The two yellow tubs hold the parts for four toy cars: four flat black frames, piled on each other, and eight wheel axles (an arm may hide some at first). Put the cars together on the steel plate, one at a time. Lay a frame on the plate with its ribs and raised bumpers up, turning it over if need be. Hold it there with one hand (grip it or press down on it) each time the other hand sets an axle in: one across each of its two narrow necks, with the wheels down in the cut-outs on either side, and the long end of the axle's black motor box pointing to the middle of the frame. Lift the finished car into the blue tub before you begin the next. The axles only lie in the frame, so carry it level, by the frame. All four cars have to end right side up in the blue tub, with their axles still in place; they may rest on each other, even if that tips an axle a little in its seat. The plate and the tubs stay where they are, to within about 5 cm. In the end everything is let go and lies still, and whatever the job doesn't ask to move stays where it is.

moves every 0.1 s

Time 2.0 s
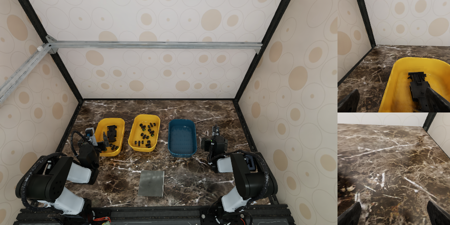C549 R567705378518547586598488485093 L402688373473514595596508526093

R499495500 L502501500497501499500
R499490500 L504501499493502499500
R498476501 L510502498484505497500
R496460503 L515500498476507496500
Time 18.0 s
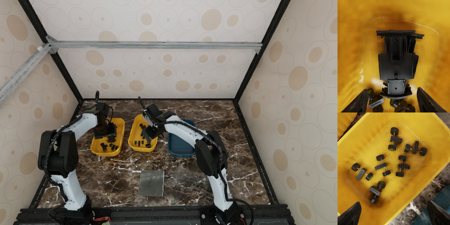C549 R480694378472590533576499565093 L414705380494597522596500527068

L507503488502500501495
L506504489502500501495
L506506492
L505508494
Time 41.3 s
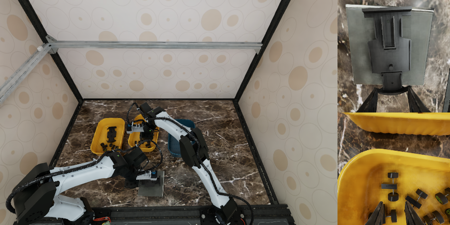C549 R463705375456590497492499600031 L467709316525597501502500400043

R499519500 L499516499
R499523500500502500500 L500517500
R497522502 L501514501
R496520503 L502510501
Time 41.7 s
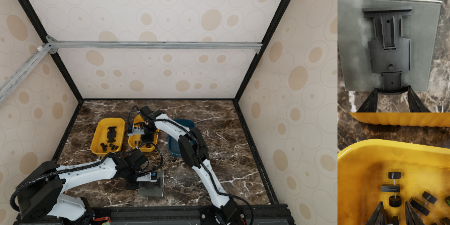C549 R463710374456590497493500600031 L467713316524597500502500400043

R496515504 L501506501
R497512503 L500505500
R498509502 L498506500
R498508500 L498506499
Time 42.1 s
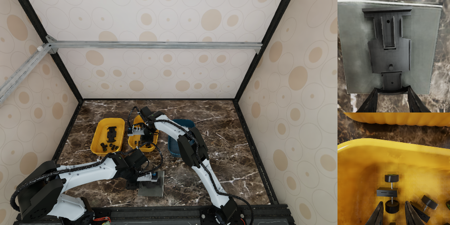C549 R462712375456590498493499600031 L468713316526597501502501400043

R499508500 L497506499500500501517
R500508500 L497506499500500502517
R500508500 L496506499499500502511
R500508499 L497504499
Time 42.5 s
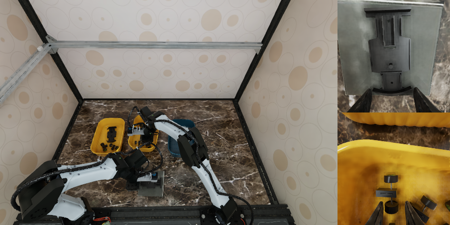C549 R462712375455589498493499600031 L468714316526597501502500400059

R500508499 L497503500
R500508499 L497502500
R500507499 L497502500
R500508499 L497503500
R500508499 L497499500
R500507499 L497495500
R501508499 L497486500
R501508499 L498477500
R500508499 L500466501498496500500
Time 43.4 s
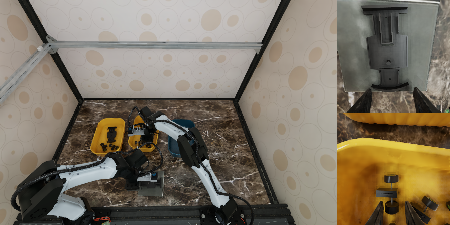C549 R462712375455590498493499600031 L467711316524597499501499400059

R500506499 L501460502496493499500
R500506500 L501467499489485500495
R500506500 L499476497483478501495
R500506500 L499488495475468502493
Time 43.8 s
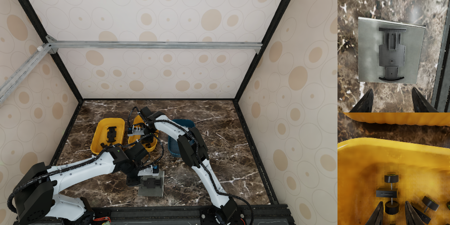C549 R462712375456590498493499600031 L470702317528596495512492401054

R499506499 L500496495468461502493
R499506499 L502500494466459502493
R500506500 L504499494466459501493
R501506500 L506500494471464500493
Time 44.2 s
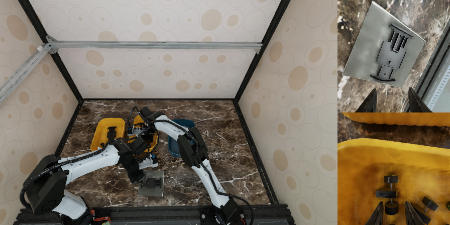C549 R462712375455589498493499600031 L471703316531592478547465419043

R501506500 L507504495475469500493
R500506499 L506507497482477500493
R500506499 L504511498487484500493
R500506499 L501511499492490501493
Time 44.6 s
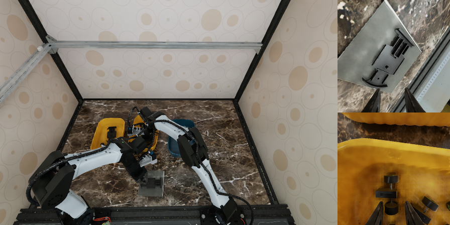C549 R462712375455589498493499600031 L473704315537588472560454435034

R501506500 L498511499494494501493
R501506500 L498507499496495501493
R501505500 L497505499496496501493
R500504500 L496503499496496501493
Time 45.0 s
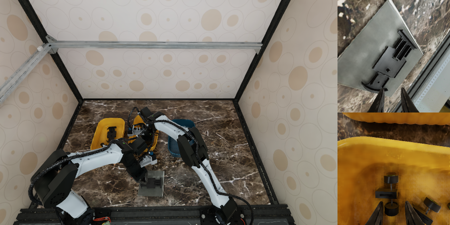C549 R462713375455589498494499600031 L473707315538588471562452438024

R500504500 L496503499497497501493
R501503500 L496503499497497501493
R501503500 L496503498497497502493
R501502500 L495503498496497502493
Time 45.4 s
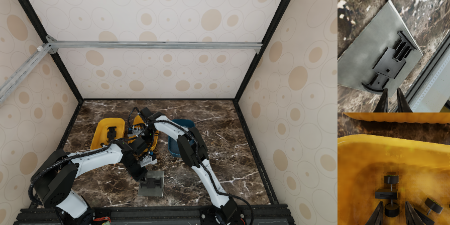C549 R462714375456590498494499600031 L473707316539588471562452438012

L495503498496497502494
L495503498496497502495
L495503498497497502495
L495503498496497502500
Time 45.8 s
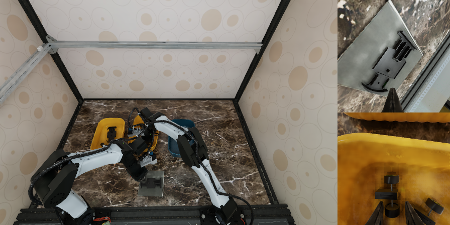C549 R462714375456590498494499600031 L473707316539588471562452438000

L495503498496497502500
L495503498497498502500
L495503498497498502500
L495503498497497502500
L495503498497498502500
L495503498497498502500
L495503498497497502500
L495503498497497502500
L495503498497498502500
L495503498497498502500
L495503498497498502500
L495503498497498502500
L495503498497498502500
L495502498497498502500
L496502497497498502500
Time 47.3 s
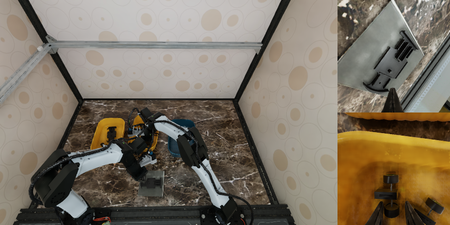C549 R462714375456590498494499600031 L473707316539588471563452439000

L497501497497499501500
L497501497
L497501497
L497501497
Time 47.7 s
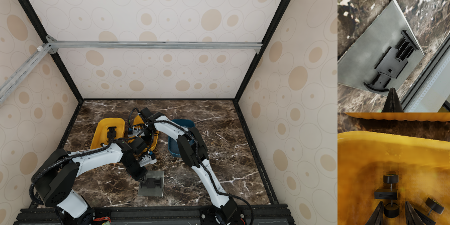C549 R462714375456590498494499600031 L473707316539587470564451440000

L498500496
L498500497
L498500498
L498500498
R500499500500500500495 L499500498
R500499500500500500495 L499500498
R500499500500500500493 L499500498
R500499500500500500493 L499500498
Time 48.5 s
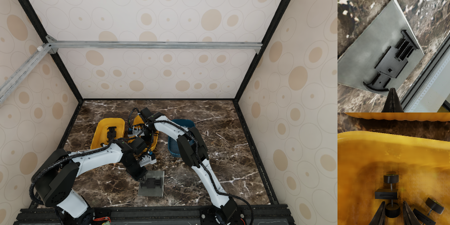C549 R462714375456590498494499600024 L473707316539587470564451440000

R500499500500500500493 L499500498
R500499500500500500493
R500499500500500500493
R500499500500500500495
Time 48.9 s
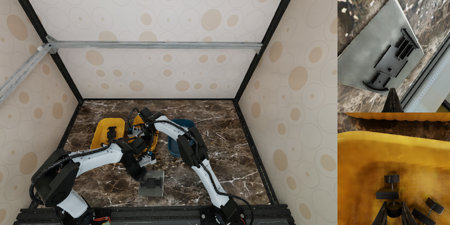C549 R462714375456590498494499600020 L473707315538587469564451441000

R499499500500500500495
R500500500500500500506
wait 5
R500494500
R500490500501500501500
R500476500
R500463500502500502500
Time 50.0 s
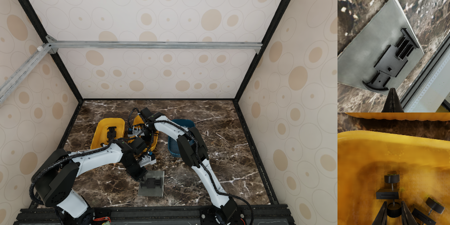C549 R463714375456590498494500600020 L472707315538587469564451441000

R500447500503500503500
R499434501504500504500
R501424500505501505500
R503418499505503505500
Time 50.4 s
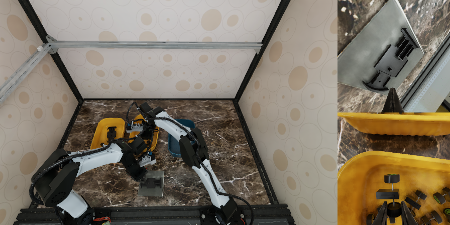C549 R462702376455589499495498600020 L472707315538587469564451441000

R518429494501512502500
R530441490498521499500
R550461482492536494500
R565477481489548491500
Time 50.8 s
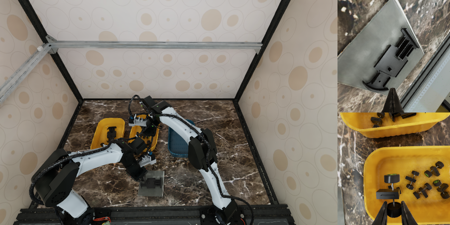C549 R469688372457590504510500600020 L472707315538587469564451441000

R573488478490558491500
R573492479493563491500
R564494472497563493500
R555493468501562494500
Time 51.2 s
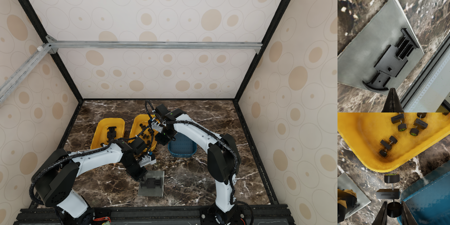C549 R496689359479597511568506573020 L472707315538587469564451441000

R538495460504555496500
R523496454507548497500
R502497445510539500500
R491499441512535501500
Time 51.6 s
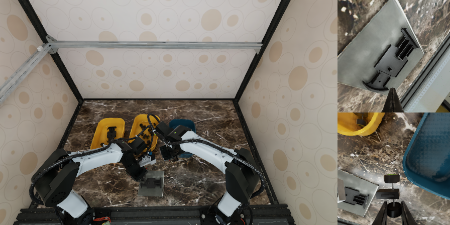C549 R503691339493598520592498540020 L472707315538587469564451441000

R479498440514532504500
R472498443516530506500
R472503452517527509500
R475507461517525510500
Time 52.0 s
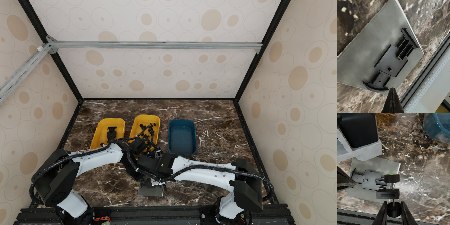C549 R493693317495595532598498522020 L472707315538587469564451441000

R483518478514521509500
R486526490511517507500
R492533501508513505500
R495533506507508503500
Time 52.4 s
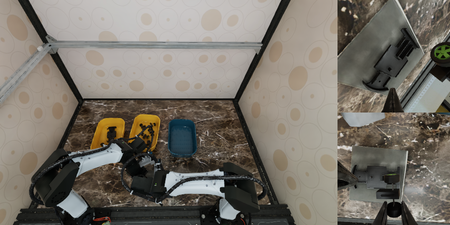C549 R490702311496592539600501507020 L472707315538587469564451441000

R494526507506505503500
R493522506506502503500
R493515505505501503500
R495511504505500502500
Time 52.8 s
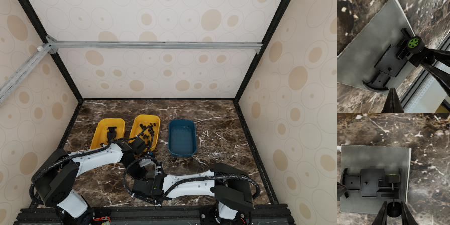C549 R490708311495591540600503505020 L472707315538587469564451441000

R496505504505500501500
R498503504505500500500
R500502504504500499500
R501502504504500498500
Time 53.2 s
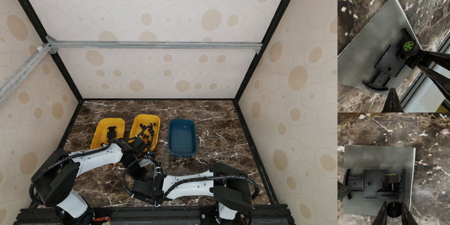C549 R488709311493591541600505504020 L472707315538587469564451441000

R502502504504500498500
R502502504504500498500
R502501504504500498500
R502501504504500498500
R502501504504500498500
R502501504504500498500
R502501504504500498500
R502501503503500498500
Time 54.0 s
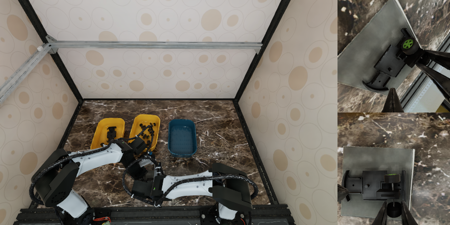C549 R489710312494590542600504504020 L472707315538587469564451441000

R501500502
hold
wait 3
L500502501
L500503501
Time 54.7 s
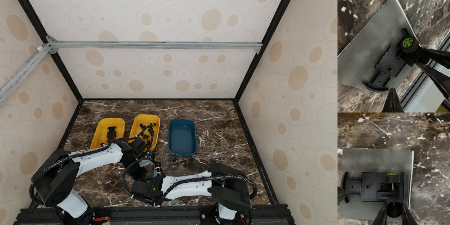C549 R489710312495590544600503504020 L472707315538587469564451441000

L501506501
L501509502
L502512504
L504513505
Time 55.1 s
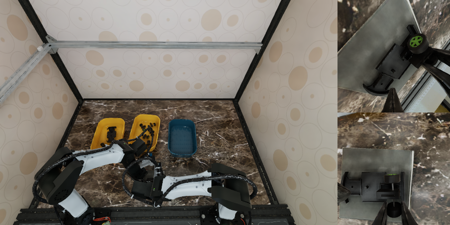C549 R489710312495590544600503505020 L472710315537587467565451442000

L504512506
L504511506503500498500
R500501500 L504508505503500498500
R499501501500502500500 L503505505503500498500
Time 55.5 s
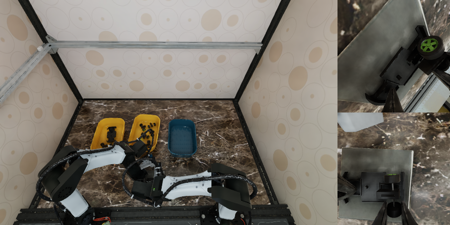C549 R489710312495590544600503504020 L472713315537587467565451442000

R499503501 L503503505
R499504501501503500500 L502503505
R498503502501503501500 L501504505
R497503502501503501500 L501505505502500500500
